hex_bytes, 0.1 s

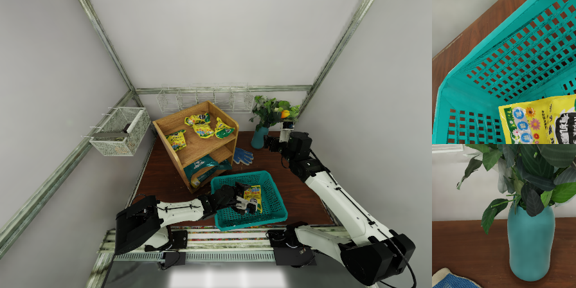R 296 479 449, -6 34 94, 100 9 4, 89. L 157 649 209, 88 38 29, -5 67 -74, 87. Camera 789, -1 76 65, 100 1 0

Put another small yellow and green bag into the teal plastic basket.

8008008008008008000008227AD7938447A972B02C
